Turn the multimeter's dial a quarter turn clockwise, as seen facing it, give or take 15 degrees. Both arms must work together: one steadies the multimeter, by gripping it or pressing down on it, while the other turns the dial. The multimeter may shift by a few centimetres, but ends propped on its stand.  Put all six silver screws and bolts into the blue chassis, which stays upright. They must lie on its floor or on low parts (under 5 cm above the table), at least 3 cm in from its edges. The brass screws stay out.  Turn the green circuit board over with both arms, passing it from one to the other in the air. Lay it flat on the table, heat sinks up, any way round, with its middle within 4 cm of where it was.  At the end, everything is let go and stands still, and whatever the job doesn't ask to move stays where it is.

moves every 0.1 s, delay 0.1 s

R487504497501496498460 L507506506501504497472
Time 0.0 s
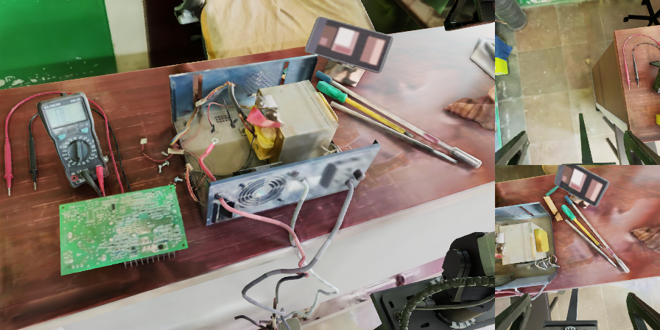C553 R586565365487589544597502524094 L373565311489587548597499523093

R475509495503493496460 L515513512501507493472
R451518489506486493477 L526524522502513487485
R436522485509483491500 L536530530504518482500
R426523485513481489500 L544536538506522478500
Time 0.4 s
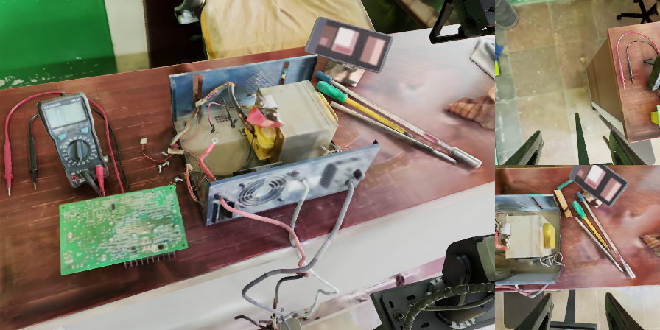C553 R575571362485589543592497538052 L377570314497588548598493518066

R424524489515482488500 L548537542507525476500
R424525493516484488500 L550535544509526475500
R422525496517485489500 L550532544511526475500
R420526497517484489500 L550529543511526475500
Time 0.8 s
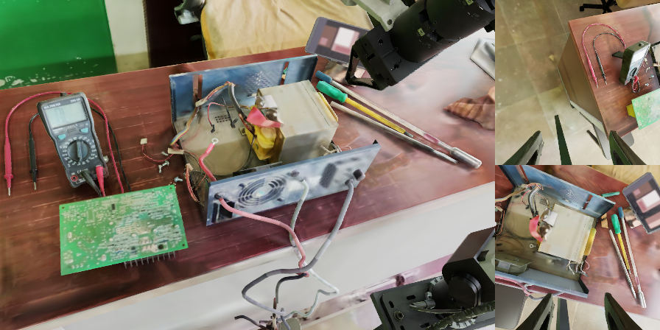C553 R547581353483587546574480564051 L389585324527584547595470498066

R419527496517483489500 L549527541512525475500
R419526495517482489500 L547524538511524476500
R418525494516481489500 L545523534511523477500
R420520495516481491500 L542519530510521478500
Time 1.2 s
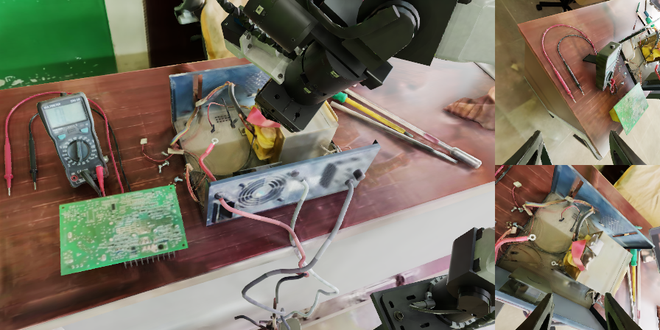C553 R520594347483584552552463577051 L402597336555573542584450476066

R421513496516480493500 L539517526510520479500
R424510495515480493500 L536515523509518480500
R425511493514479492500 L534512523508518481500
R429513492513480491500 L532508523508516482500
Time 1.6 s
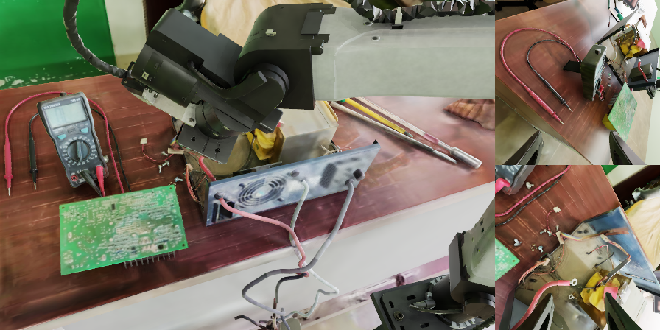C553 R495603343479580557530450581051 L412607344573560533568438461066

R434515491513480491500 L530505522509516482500
R437515491512481490500 L528504517508514483500
R438515491512481490500 L526504515507513483500
R443515492511482491500 L524503513506512485500
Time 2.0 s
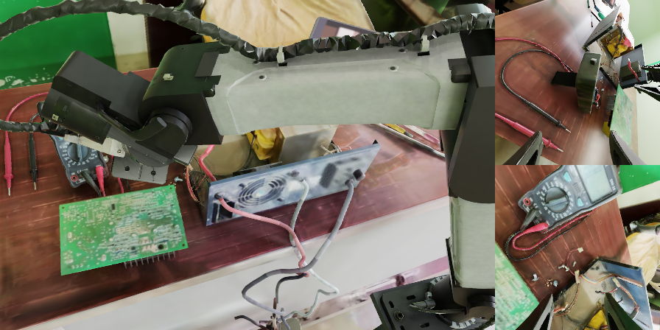C553 R473610339474576559508440580051 L419613352584548525554432450066

R450516493510483490500 L522502512505511485500
R463517502508488491500 L519500508504510487500
R472518511507492493500 L516499504502508488500
R487518515505496494500 L514499502501507489500
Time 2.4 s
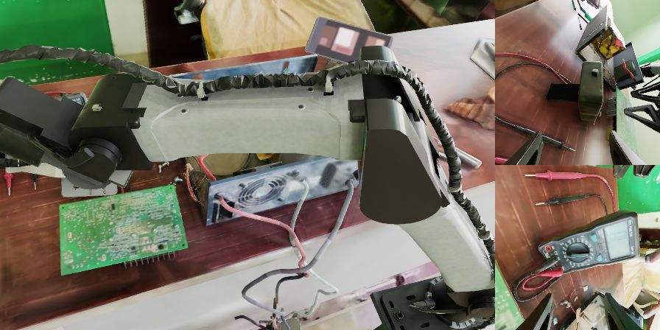C553 R456616337468573560492435575051 L424617357590540520543431442066

R494517515504498495500 L514499501500506489500
R496509513503499497500 L511497500499505491500
R497503512 L509496497498504492500
R498499509 L507493496498503493500
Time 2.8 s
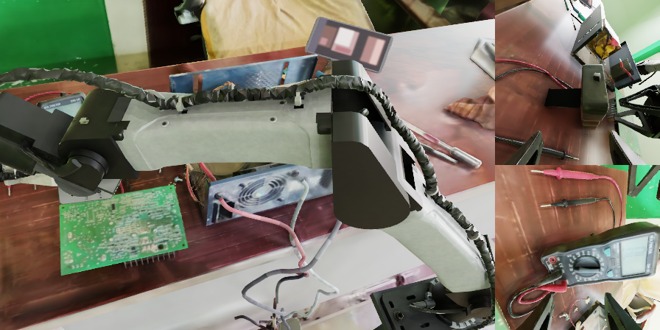C553 R454622339470574560485434574051 L426619359592536516538431439066

R498499506 L506493495498502493500
R498499506 L506494496498501493500
R499499506 L505495496498501494500
R500500505 L505497496498501495500
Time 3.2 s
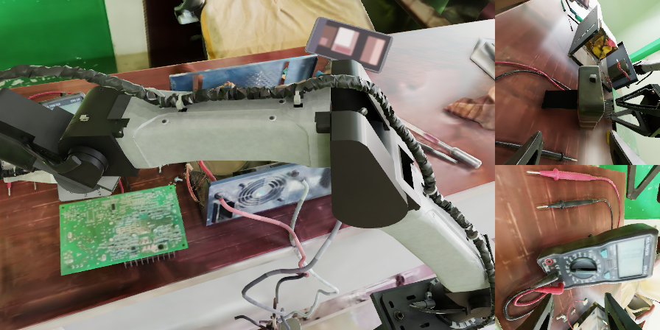C553 R453621339469573561485433573051 L427618358593534515535430438066

R501503504 L503499497498501497500
R501503503 L502500498
R500502501
hold
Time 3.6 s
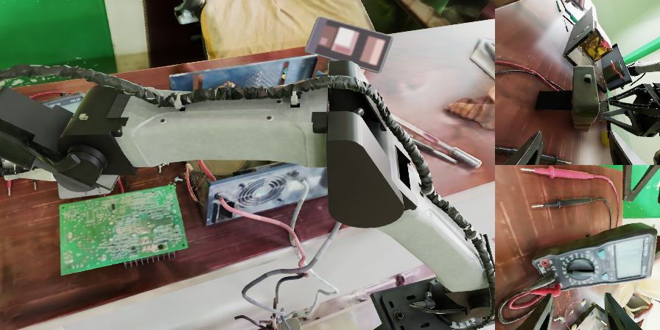C553 R453622341470573562485433572051 L428617357594530514532427439066

L500498501
hold
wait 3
R500500501 L510499500
R499501502 L521499499501501500500
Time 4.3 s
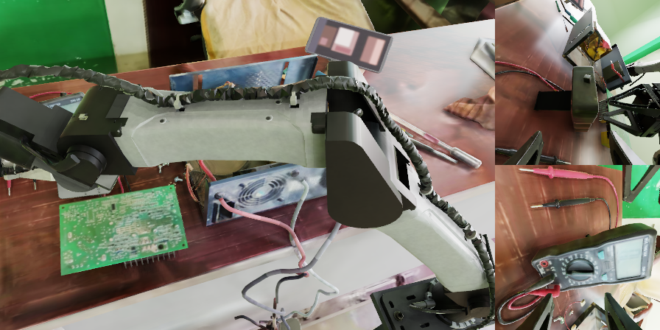C553 R453622341470573562486432572051 L428617357594530514532427439066

R498502503 L529501499
R498504504499501500500 L530498501
R499506504 L523494506504499501500
R499506503 L517493508504498501500
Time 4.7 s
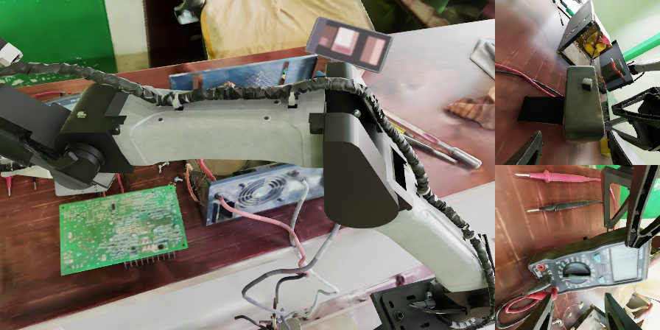C553 R452621342469572562487432572051 L438621356595530510530426440066

R500506502 L508493508504497501500
R499505502 L502493505503497501500
R500505501 L499493504503497502495
R501504501 L498492503503498502495
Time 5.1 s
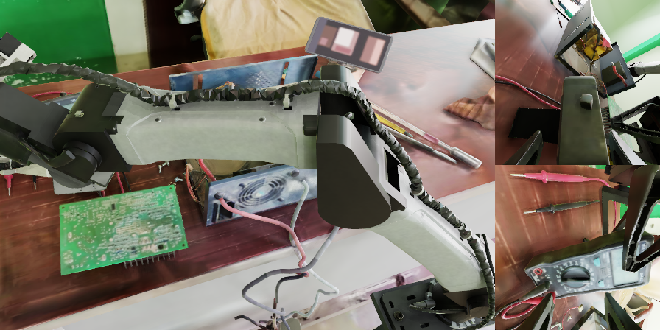C553 R451622343469572562487432572051 L442621357595529511529426440064

R502504500 L497492502503498502492
R502504500 L498492501502498502492
R502504499 L498494501502499502492
R502504499 L498497501501499502492
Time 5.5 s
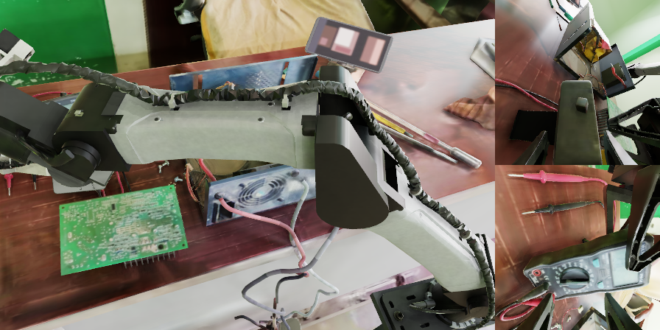C553 R451622343469572562487432572051 L442619358595529512530427439054

R501504499 L498501501500499502492
R501504499 L498503500500499501492
R501503499 L499502500500500501492
R500502499 L499501500500500500492
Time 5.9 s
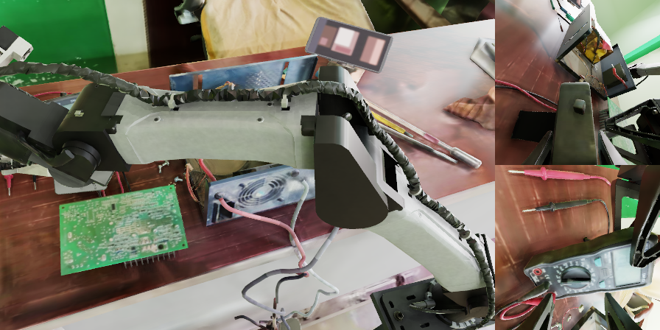C553 R451623343470572562487432572051 L441619358594530513532428438042

L500500500500500500492
L500499500500500500492
L500499500500500500492
L500499500500500500492
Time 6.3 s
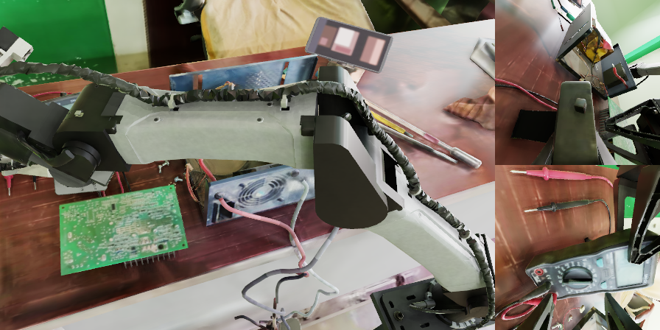C553 R451623343470573562487433573051 L441619358594531513532428439031

L500499500500500500492
L500499500500500499492
L500499500500500499495
L500499500500500499506
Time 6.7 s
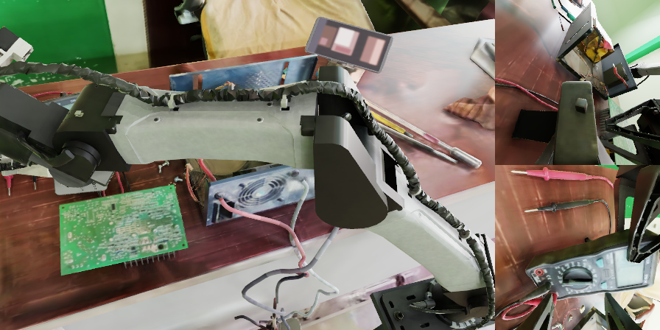C553 R451623343470573562487433573051 L441619358594531513532428439029

hold
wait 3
R499503503
R498506505
R496508508
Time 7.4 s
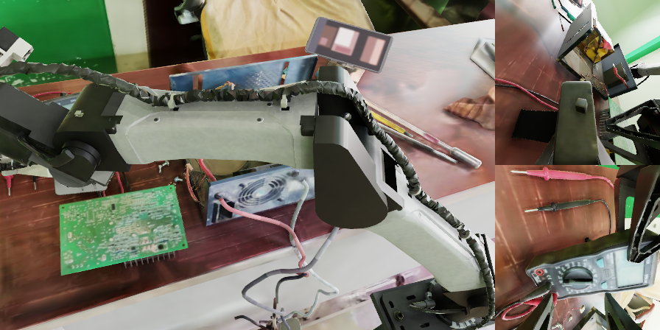C553 R451623343470573562486433573051 L441619358594531513532428439029

R495508509501501500500
R492505508
R492502507
R494498505
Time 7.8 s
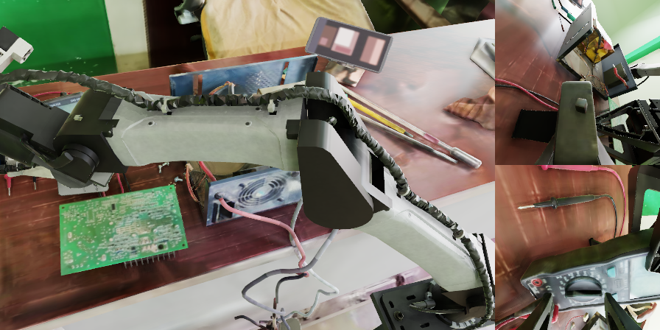C553 R451628345472574562487433573051 L441619358594531513532428439029

R496496503
R496495503
R497496502
R497496502
R497496502
R497496502
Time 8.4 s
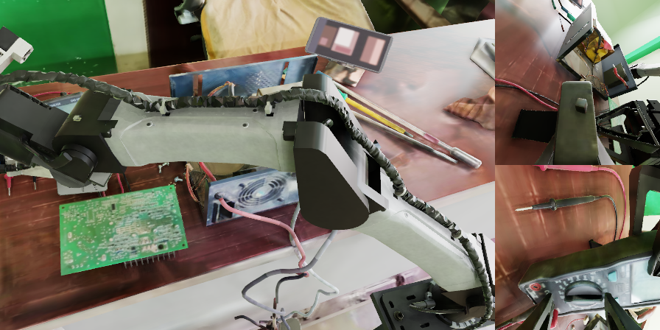C553 R450628346472574562487433573051 L441619358594531513532428439029

R497496502
R497496502
R498497501
hold
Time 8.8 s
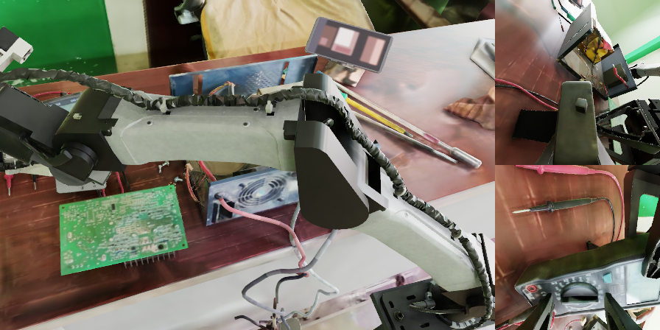C553 R450627346471573562487433573051 L441619358594531513532428439029

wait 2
R500502500
R500504500
R500504500500500500495
R500504500500500500495
R500504500500500500491
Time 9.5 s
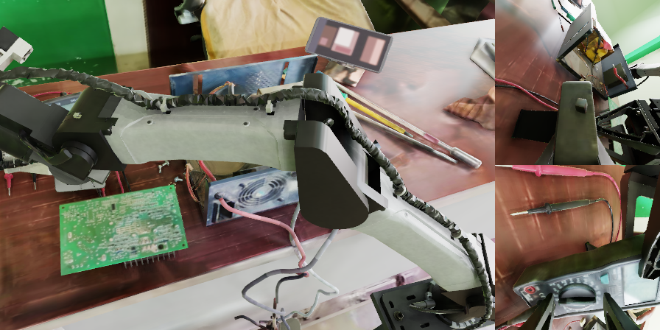C553 R449627346471573562487433573048 L441619358594531513532428439029

R500504500500500500491
R501504500500500500491
R501504500500500500493
R501503501500500500491
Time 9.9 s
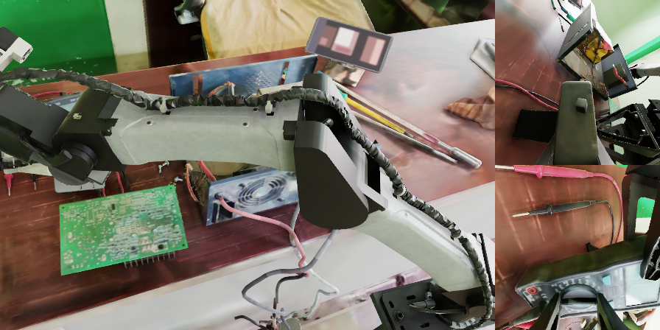C553 R449627346470573562487433573037 L441619358594530513532428438029

R502503500500500499495
R502503500497506505495
R502503500494512510495
R502503500490521518506
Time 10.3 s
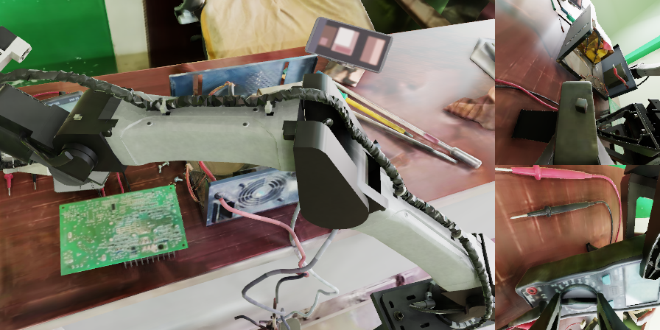C553 R449627346470572562489432573036 L441619358594530514532428438029

R502503500487528524500
R503503500486532527500
R503503500485534529500
R503503499484535530500
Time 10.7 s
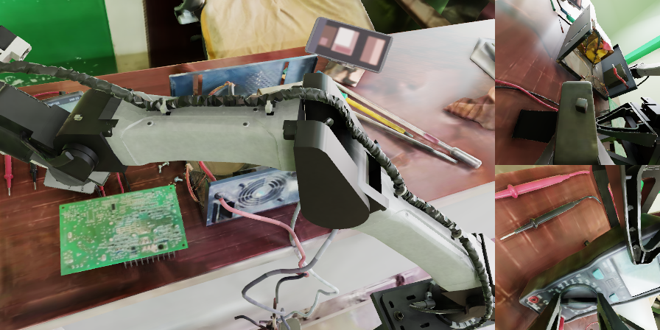C553 R449627346469572562520441578036 L441619358594530514532429438029

R503503499484536530500
R503503499484536531500
R503503499484536530500
R503503499484536530500
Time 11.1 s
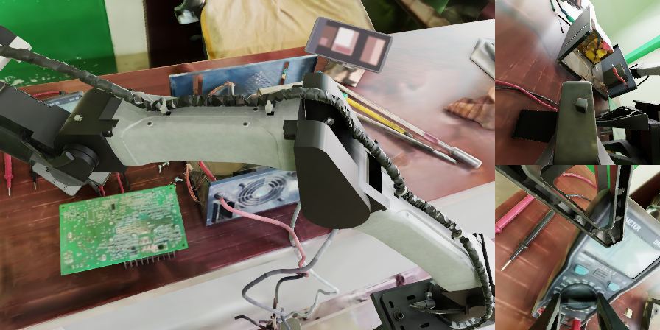C553 R448627347469572562559463572036 L441619358594530514532429437029

R503503499483536530500
R503503499484534529500
R503503499485532527500
R503503499488526522500
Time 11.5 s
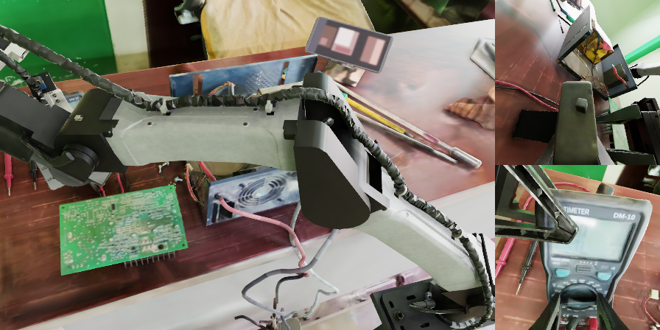C553 R448626347469572563586493551036 L441619358594530514532429437029

R503503499490521517500
R503503499493514511500
R503503499495509506500
R504503499497505503514
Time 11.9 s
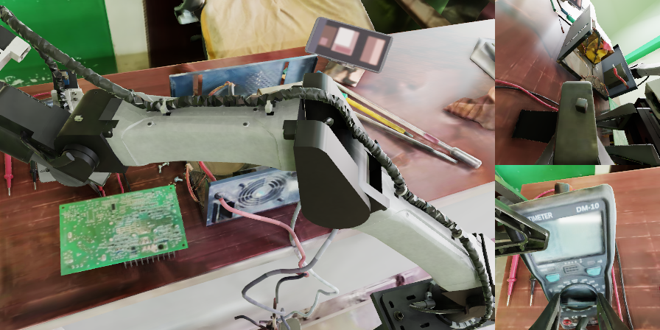C553 R448626347469571563593511534036 L441619358594530514532429437029

R504503498497504501509
R503502496498502500523
R501500493498501500517 L502499499
R503497490499500499510 L503499499
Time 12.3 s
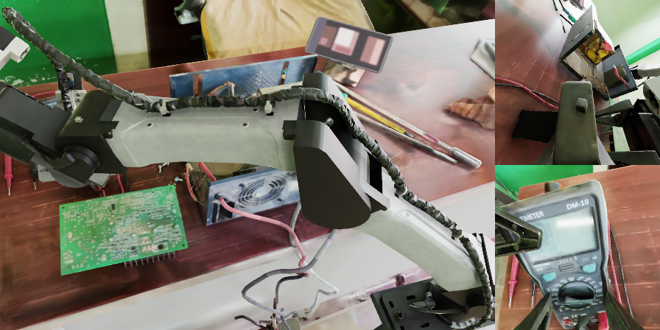C553 R449627347469571563594514531058 L440619358594531514533428439029

R504494488 L503499499
R508487484 L502499499
R512480481 L502499499
R513475481 L502499500
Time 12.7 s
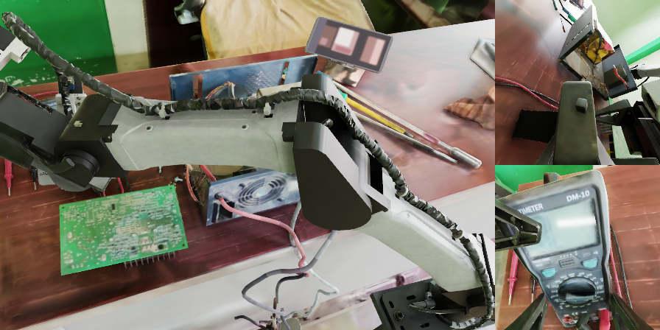C553 R449628345469572562594514531064 L441619358594531514532428439029

R511468483
R507467487 L497499502
R505467491 L495499503
R505470493 L495500503
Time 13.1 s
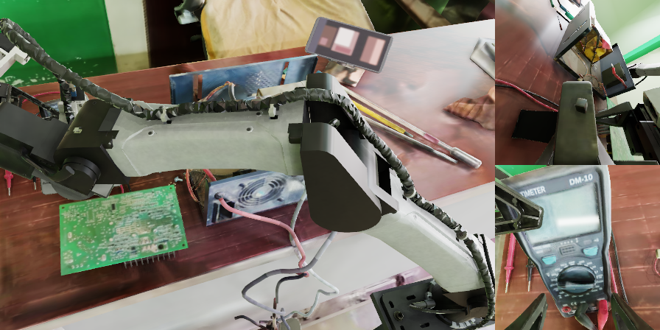C553 R451627342471574561594512531064 L442619357595530512531427439029

R504472494 L497499503
R504472494 L498500502
R504472494 L498500502
R502474494 L498500502
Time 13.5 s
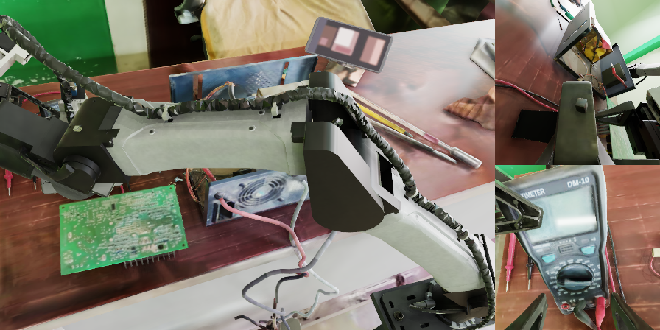C553 R452626342471574561595512530064 L442619357595530512531427439029

R501482496 L498500502
R500494498 L498500502
R500502500
R500504501
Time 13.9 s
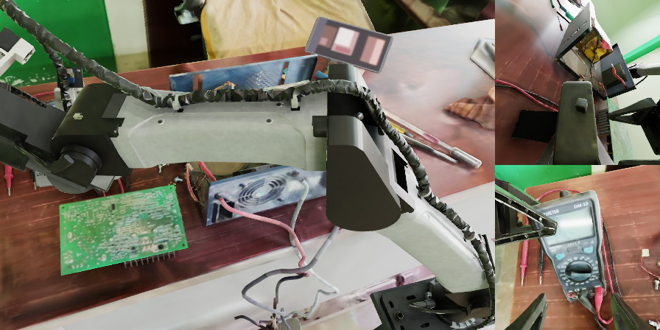C553 R453619340470572562594513530064 L442619357595530512531427439029

R498503501
R498503501
R498503501
R498504501
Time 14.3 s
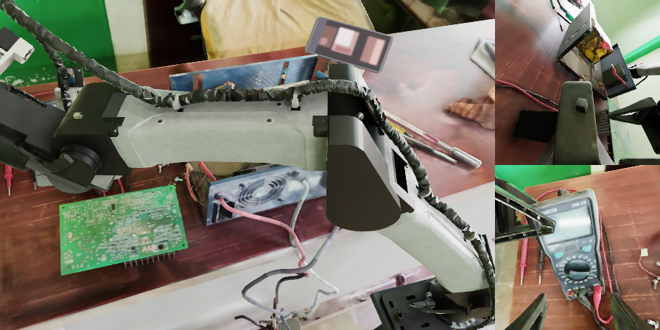C553 R453619340470572562594513530064 L442619358594530513531427439029

R498503501
R499504501
R500506501
R501507501
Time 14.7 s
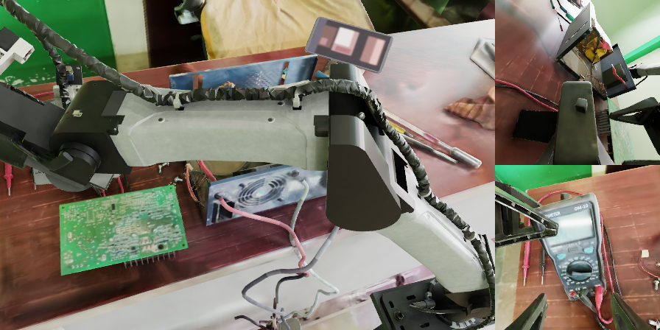C553 R452618340469572562594514530064 L442619358594530513531427439029

R500507501
R504499493 L496500499
R509491485501499498500 L492500499
R517488480507493494495 L490500498
R526485474514487490495 L490499497
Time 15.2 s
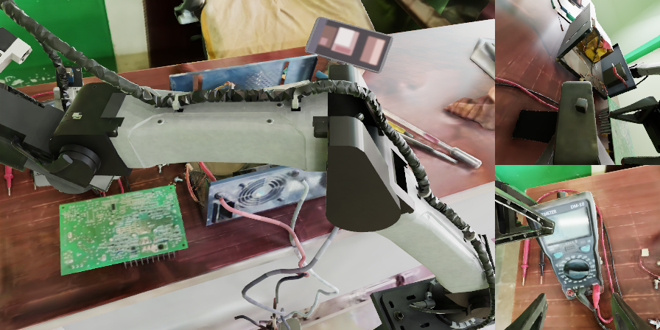C553 R453620339470572563594512530063 L440619357594530513532428439029

R528477475521480489491 L492499497
R522468481526476491491 L494498496
R518467485529473492491 L494498496
R517470487530472491491 L494498496
